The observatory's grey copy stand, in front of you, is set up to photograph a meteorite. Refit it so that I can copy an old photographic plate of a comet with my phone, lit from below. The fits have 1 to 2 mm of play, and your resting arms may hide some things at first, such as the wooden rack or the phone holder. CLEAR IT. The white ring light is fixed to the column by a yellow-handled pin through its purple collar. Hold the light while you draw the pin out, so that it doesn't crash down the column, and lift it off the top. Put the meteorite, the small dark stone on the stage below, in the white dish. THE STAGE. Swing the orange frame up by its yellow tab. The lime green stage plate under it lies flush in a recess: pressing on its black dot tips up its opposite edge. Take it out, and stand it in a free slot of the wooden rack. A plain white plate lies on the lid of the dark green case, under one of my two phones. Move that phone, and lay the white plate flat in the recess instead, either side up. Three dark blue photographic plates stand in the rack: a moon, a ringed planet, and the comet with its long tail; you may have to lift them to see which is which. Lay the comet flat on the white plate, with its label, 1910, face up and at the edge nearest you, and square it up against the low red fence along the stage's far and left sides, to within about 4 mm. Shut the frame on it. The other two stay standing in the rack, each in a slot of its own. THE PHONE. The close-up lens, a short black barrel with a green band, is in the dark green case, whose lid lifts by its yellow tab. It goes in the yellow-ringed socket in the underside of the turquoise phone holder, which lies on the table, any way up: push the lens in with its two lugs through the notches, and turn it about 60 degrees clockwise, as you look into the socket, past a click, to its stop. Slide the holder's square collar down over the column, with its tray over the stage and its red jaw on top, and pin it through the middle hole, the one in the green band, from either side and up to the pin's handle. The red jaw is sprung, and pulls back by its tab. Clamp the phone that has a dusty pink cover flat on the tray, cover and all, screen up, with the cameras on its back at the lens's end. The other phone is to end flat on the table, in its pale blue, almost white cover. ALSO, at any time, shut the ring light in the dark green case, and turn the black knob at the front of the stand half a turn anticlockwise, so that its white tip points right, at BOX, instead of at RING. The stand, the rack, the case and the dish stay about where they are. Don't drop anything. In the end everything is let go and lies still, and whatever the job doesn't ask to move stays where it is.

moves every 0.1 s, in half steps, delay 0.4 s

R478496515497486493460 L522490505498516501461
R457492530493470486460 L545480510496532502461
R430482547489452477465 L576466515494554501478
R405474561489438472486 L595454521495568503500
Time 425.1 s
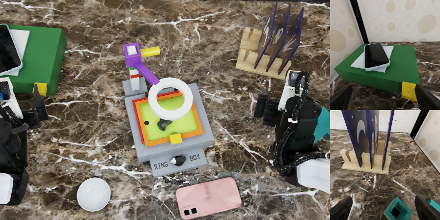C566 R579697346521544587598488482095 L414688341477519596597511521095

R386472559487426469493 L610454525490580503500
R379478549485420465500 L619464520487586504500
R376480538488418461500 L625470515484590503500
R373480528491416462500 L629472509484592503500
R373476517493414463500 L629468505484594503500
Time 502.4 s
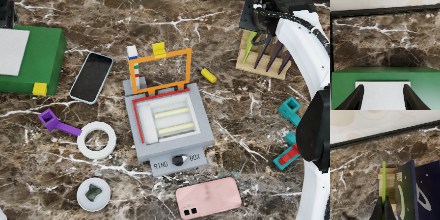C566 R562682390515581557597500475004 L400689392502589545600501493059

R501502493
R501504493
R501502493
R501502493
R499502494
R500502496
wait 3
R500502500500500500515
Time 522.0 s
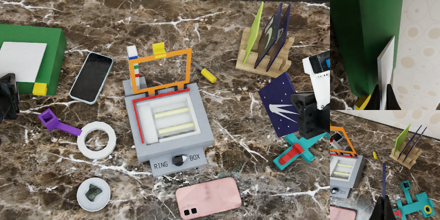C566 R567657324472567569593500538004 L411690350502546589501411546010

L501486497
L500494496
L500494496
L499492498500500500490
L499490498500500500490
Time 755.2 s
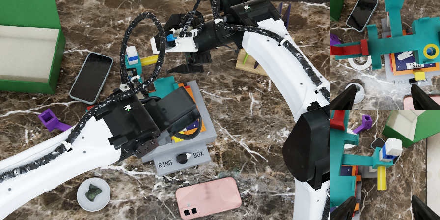C566 R504669357428569512480463591089 L489673312491590543599503513088

R636466474477588513500 L601550447489594510500
R634468473481590516500 L603560446487594511500
R629478469486588518500 L605560445488594508500
R621480466490586520500 L605556445488592503500
R608492466494580520500 L603550450489586501500
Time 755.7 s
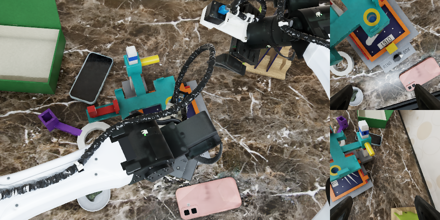C566 R530655355438570536527476593094 L504676301510593536592505461093

R598498468498574519500 L598548455490580498500
R584506473502564517500 L587546460492568497500
R575510477503556516500 L577548465492562497500
R561508484506548513500 L566542471494550496500
R552504488507540510500 L559534476495542494500
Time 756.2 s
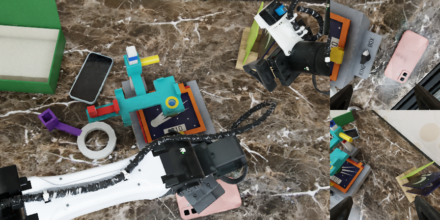C566 R553654347455570555572492569094 L520689290517597519558506418093

R536494496509526505500 L546520485497528493500
R527488500510518502500 L536508492497518493500
R519484502511510499500 L530502497497510495500
R513486500510508497500 L526500499497506495500
R514488498510506497500 L521504499497504495500
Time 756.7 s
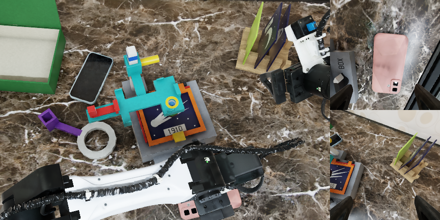C566 R563659341467570564590502544094 L529698284519598509529503404093

R514488498510506497500 L518506496
R510488497508504498500 L517506498
R507490501505502497500 L513502498
R504498503 L509500500
L504498500
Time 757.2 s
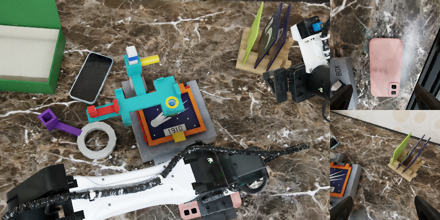C566 R565659342469568566592502540094 L531698284521597507524502403093

hold
R499504498
hold
hold
hold
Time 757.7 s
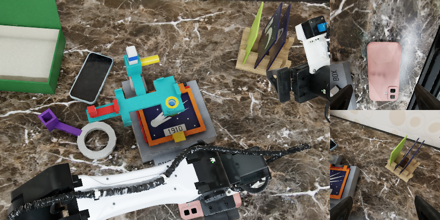C566 R566657342471566569592500539094 L533699283523597506523500403093

hold
L503516501
L507532501
L512554501
L512572501
L507576501
L505574502
L504556503
L503544501
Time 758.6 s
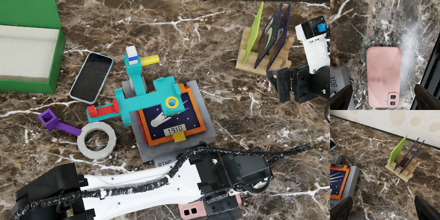C566 R566657342471566569592500538094 L535702284525597506523500403093

L497530499
L493522499
L488520497
L486520498
L485520496
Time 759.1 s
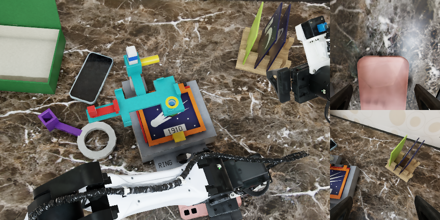C566 R566657342471566569592500539094 L538712285524597506523500403093

L485520496499500507500
L486516498498500505460
L490510498500500504460
L493504499501500502460
L493504499501500502460
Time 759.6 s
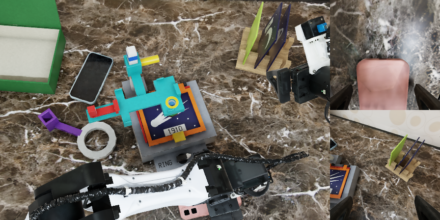C566 R566657341471566569592500539094 L538713285525597506523500403093

L493504499501500502460
L493504499501500502460
L493504499
L493504499
L495504498
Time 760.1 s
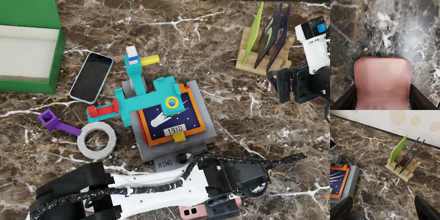C566 R566657341471566569592500539094 L537714284524597506523500403074

L493504499
L495504498
L493504499
L493504499
L493504499
L493494499
L493482499
L493468499
L493454499
L496438500
L498426501
L504428503
L512432506503500492490
L516438506504500489490
L517440507506500488490
L520440508505500487490
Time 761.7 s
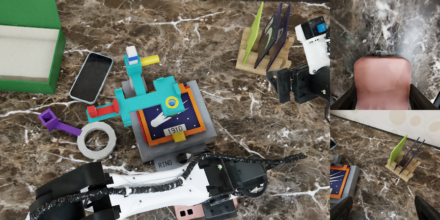C566 R566657341471567569592500539094 L535713283519598504523500403074

L521440507505500487490
L520444508505500487490
L514454506504500489490
L506472504503500492490
L501494502
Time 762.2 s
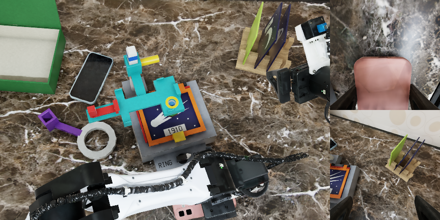C566 R566657341471567569592500539094 L534711283517598504523500403074

L498508501
L497512499
L498512501
L497512499
L497512499
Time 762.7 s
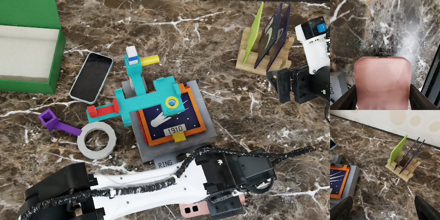C566 R566657341471567569592500539094 L537703284524597506523500403074

L497512499
L498510501
L500508500
L500506500
L500506500
L498506501
L498506501
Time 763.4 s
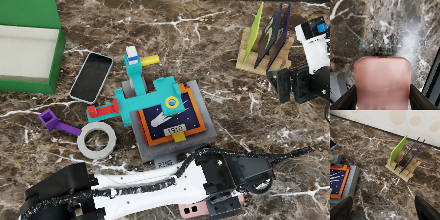C566 R566657341471567569592500539094 L537704284524597506522500403074

L498506501
L497506499
L499506498
R485484478494498514500 L495486503493494490490
R471466454488498526500 L492466506487488477490
R452440423481494543500 L488436508477482462490
R440408403480494554500 L494392516473474444490
R430390387478494564500 L508358521472470429490
R422392375471492569500 L515352517469468422490
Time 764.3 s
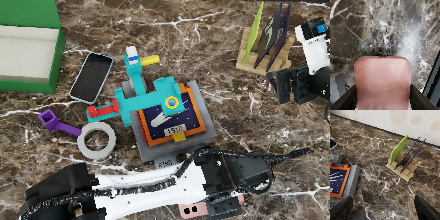C566 R566658340470568567592502539094 L536706284524597505523499403074

R418404371464490573500 L519360511466470421490
R417408369461490572500 L515368508464472422490
R419408368461490572500 L515366508464472422490
R421404369461490572500 L514356511465474419490
R426406378466490567500 L517346512466474416490
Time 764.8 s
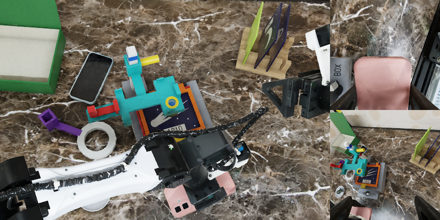C566 R556643324447562558585535540094 L529693287549587498537477410074

R429410385469488564500 L514340515468474415490
R437420402471488556500 L511338514470474415490
R448428414473490551500 L507334514472474414490
R457442434478492542500 L502330514472474414490
R467452449483494533500 L497324517473474411490
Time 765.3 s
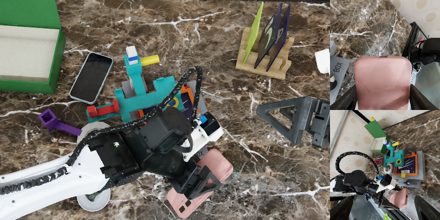C566 R543629303423546545562572531094 L526678290578563497541445427074

R479466470489496523500 L493320519474474410490
R488474484494498514500 L488318521476472409490
R493486495497498508500 L481316525477468411490
R495488494501498506500 L474314524477466411490
R495490494 L468314522477466411490
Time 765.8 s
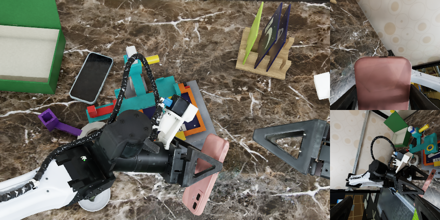C566 R535618288412530536540589523094 L525662293595530506529418450074

R495490494504496503500 L466318517479468410490
R497490493504496503500 L460332515480470417490
R497490495 L457346516483472424490
R500492496 L458366514486476434490
R501494497 L459380511489480441490
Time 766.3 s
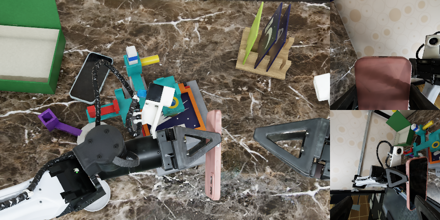C566 R534617288411528536536591520094 L524643298597495525503405470074

R501494497 L464398504495486453490
R502496499 L471410500501492462490
R502496499 L476420496505496469490
L479424493507498472490
L480428492508500474490
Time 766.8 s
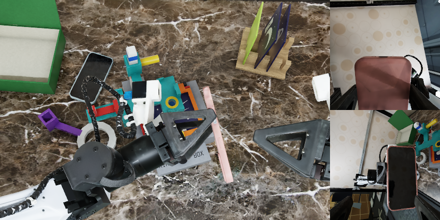C566 R533616287410526535535591521094 L521630301587474542480404481074

L481428489508500476490
L483432488509500478490
L486440489508500480490
L488460493506500486490
L494482496504500494490
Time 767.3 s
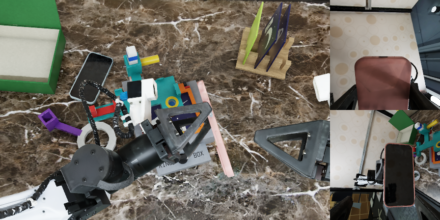C566 R533616287410526535535591522094 L520627302583470546475405482074

hold
L504510503
L504510503
L504510503
L504510503
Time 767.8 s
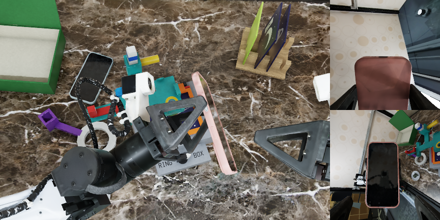C566 R533616287410526535535591522094 L518618300580459544465409478074

L504510503
L502510504
L502510504
L504510503
L503508501
L503508501
L501506502
L500504500
L500504500
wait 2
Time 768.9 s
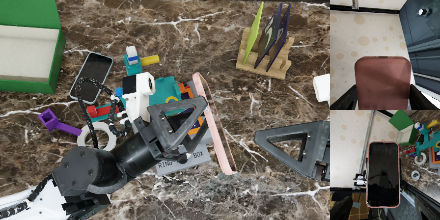C566 R533616287410526535535591522094 L518618300580460545466408479074

R484504508
R469508513
R453512523499502503500
R448518539499510503500
R450516548499514503500
R454510551502516504500
R464504550502516504500
R471506545500516504500
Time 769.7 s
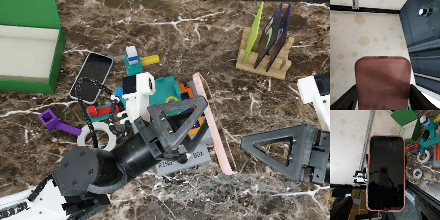C566 R528617286408527530534591524094 L518619300580460545466408478074

R482506536499514503500
R490506525499510503500
R496504520501508502500
R496506515
R495508513
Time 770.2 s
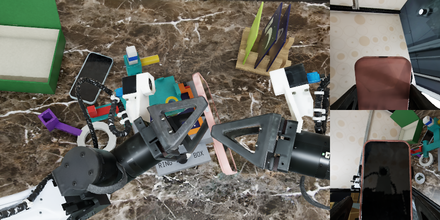C566 R520619290409526532534591523094 L518619300580460545467408478074

R495508513
R496506511498502501460
R496504506498502501460
R497502504498500501460
R498500501500500500460
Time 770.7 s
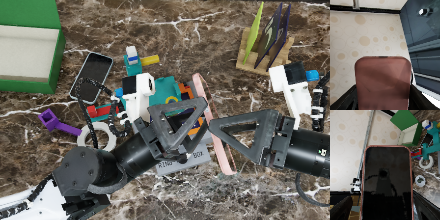C566 R519619292410525535534591522094 L518619300580460545467408479074

R498498501500500500460
R498498501500500500460
hold
hold
hold
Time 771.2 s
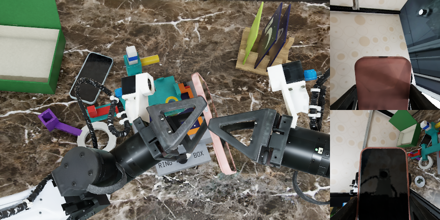C566 R519620293410526535534591521074 L518619301580460545466408478074

hold
L503500501500500500521
L502500499500500500521
L503500501500500500519
R503494496 L503502501
R505490493 L503502501
R505490493
R505490493 L495506494
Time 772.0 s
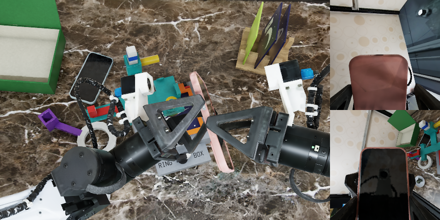C566 R518621294411527535536592519074 L517619301580460545466409478093

R505492496 L486512489
R502496499 L474518484
L465528479
L465530477
L465530479
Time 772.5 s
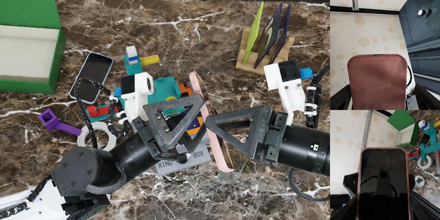C566 R519621294410527536535592520074 L517618301579459545466409478093

L478524486
L490518494
L499516498
L502518499498500505500
L502518499498500505500
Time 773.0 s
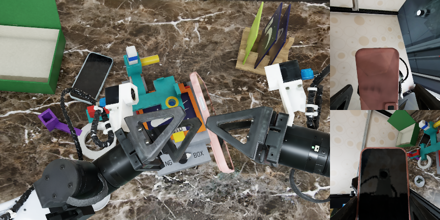C566 R519620294410527536535592520074 L510621297579459545465409478093

L502518499498500505500
L502518499
L502514499
L502508499
L500504500
hold
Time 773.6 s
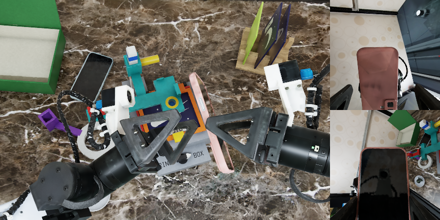C566 R519620293410527535535591520074 L510622296579459545465409478093

hold
hold
hold
hold
hold
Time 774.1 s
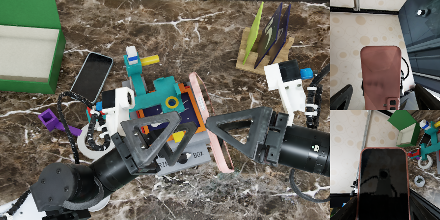C566 R519620293410527535535591520074 L510622296580460545466409478093

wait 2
L479508503494498510500
L458518505489496519500
R494516512510488493490 L432528506483492530500
R488530526520474486490 L422542513479490539500
R480546541533460477490 L421568516471490550500
